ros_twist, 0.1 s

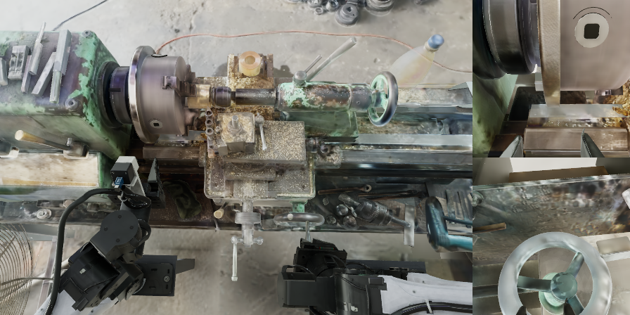R 88 -113 1002, 50 7 -87, 2 100 9, 22. L 241 252 1103, 97 0 -23, 0 -100 1, 39. Camera 63 45 1709, 31 2 -95, 2 -100 -1

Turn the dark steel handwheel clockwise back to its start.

right_twist: {linear: {x: -0.007, y: -0.085, z: -0.045}, angular: {x: -0.46, y: 0.07, z: -0.02}}
right_gripper: {position: 0.022}
left_twist: {linear: {x: 0.000, y: 0.000, z: 0.000}, angular: {x: 0.00, y: 0.00, z: 0.00}}
left_gripper: {position: 0.040}
